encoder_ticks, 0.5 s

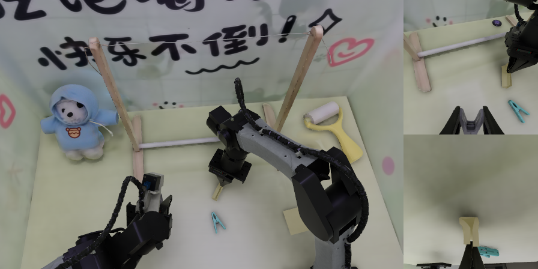R joints 31 117 85 -65 -18 60, 272 -87 33, -27 20 -94, -51 -86 -4, 1. L joints -64 66 38 -18 -30 -34, 212 69 138, 72 -33 -61, -35 -93 9, 27. Camera 32 -18 852, 43 -2 -90, -7 -100 -1
2399,3384,3011,1310,1842,2728,1,1321,2794,2483,1844,1705,1665,27

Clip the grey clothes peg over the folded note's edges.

2399,3384,3011,1310,1843,2728,0,1223,2978,2455,2230,1558,1755,24
